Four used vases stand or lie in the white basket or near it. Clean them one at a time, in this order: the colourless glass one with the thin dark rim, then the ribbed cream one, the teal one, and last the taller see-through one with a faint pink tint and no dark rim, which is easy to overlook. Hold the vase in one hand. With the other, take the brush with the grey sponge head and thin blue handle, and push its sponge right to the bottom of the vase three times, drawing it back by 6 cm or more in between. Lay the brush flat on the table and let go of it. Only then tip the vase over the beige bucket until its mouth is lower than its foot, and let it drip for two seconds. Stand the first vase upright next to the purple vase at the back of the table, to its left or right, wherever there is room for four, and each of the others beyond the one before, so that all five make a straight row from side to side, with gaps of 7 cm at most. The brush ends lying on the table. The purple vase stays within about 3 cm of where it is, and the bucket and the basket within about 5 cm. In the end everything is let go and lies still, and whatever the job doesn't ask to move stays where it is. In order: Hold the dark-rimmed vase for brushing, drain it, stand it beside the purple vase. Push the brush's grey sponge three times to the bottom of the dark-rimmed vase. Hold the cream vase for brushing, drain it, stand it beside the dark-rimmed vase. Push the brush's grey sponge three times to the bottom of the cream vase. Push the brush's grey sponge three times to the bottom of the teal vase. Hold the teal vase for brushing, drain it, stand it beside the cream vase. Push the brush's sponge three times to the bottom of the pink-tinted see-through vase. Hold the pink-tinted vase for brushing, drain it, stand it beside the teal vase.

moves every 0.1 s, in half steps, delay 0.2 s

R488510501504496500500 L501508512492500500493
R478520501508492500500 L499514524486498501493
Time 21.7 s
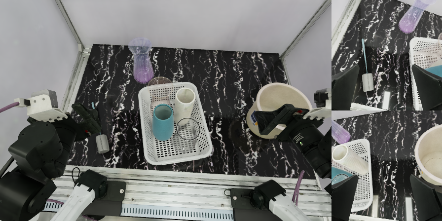C563 R576617311488532594597524504085 L440622312493531595596477515086

R460536502512486499500 L496532544472498501480
R450532503520484501500 L497544556462498500485
R444526505526486501500 L495550562458500498474
R442522507528486503500 L495550560458504494484
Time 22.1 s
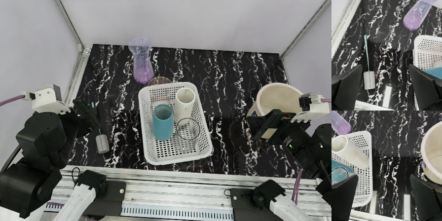C563 R571626310480534592597522513085 L438628317488544589596481522066

R464500510526496505500 L498524540474506495489
R468496510526498505500 L492522538476504493490
R464496506528496507500 L488522543476506493490
R470498504524496505500 L486508535484502495492
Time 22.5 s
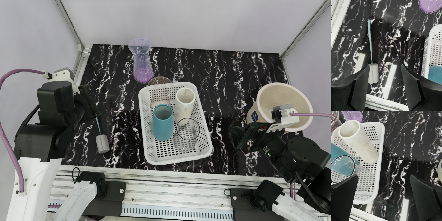C563 R562634309471529591595519524085 L437639326488565575595486527048

R464506498522494503500 L480522543478502495500
R464502498524496505500 L480532545474504493500
R470498498522496505500 L480516537482502495500
R464508492520494503500 L476524541478502495500
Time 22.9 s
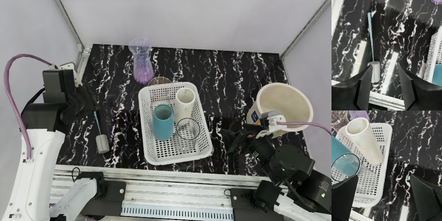C563 R554639308464523591593516532085 L434645332490576564594487530041

R464506492520496505500 L474530541476504495500
R470504494518498505500 L476518537480504495500
R463514486516494501500 L470530540476502495500
R465516488518496499500 L470536536472502493500
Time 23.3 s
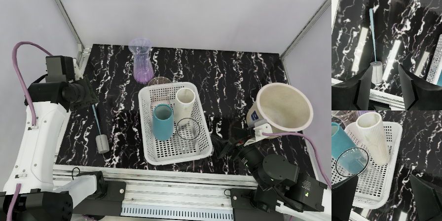C563 R547645305457519588590513542085 L430652339492585552594490532041

R471514489516498499500 L474526531478502495500
R469522484514496499500 L470538534474502493500
R471516485514498501500 L469544530470502494500
R475510489514498503500 L473530527476502493500
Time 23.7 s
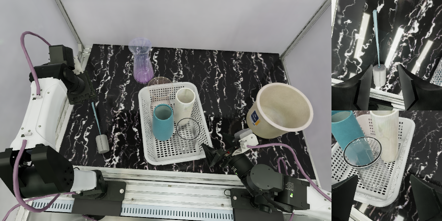C563 R541651301452516586588507547085 L426660344494592538594492534041

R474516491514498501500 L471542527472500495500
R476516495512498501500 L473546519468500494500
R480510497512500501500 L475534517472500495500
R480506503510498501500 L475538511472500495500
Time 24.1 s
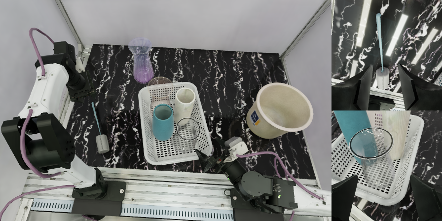C563 R537657299449514585586503551085 L423668350497597524594495534041

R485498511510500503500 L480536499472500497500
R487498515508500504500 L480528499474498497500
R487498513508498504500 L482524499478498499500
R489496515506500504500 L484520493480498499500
